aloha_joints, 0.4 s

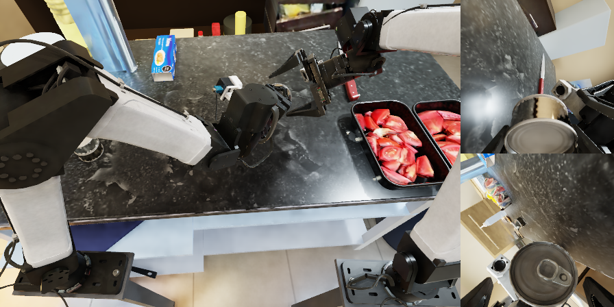R joints 10 111 82 -49 -57 44, 364 -104 151, -3 85 -52, -48 -47 -74, 95. L joints -57 112 58 35 -28 -79, 353 -85 139, 85 -44 -28, 8 -44 90, 64. Camera -80 -1 562, 56 3 -83, 3 -100 -1
[-0.993, 1.960, 1.014, 0.618, -0.496, -1.378, 0.68, 0.169, 1.938, 1.438, -0.860, -0.998, 0.764, 1.00]

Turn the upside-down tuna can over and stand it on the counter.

[-0.993, 1.960, 1.015, 0.618, -0.495, -1.378, 0.24, 0.167, 1.940, 1.424, -0.843, -0.977, 0.779, 1.00]
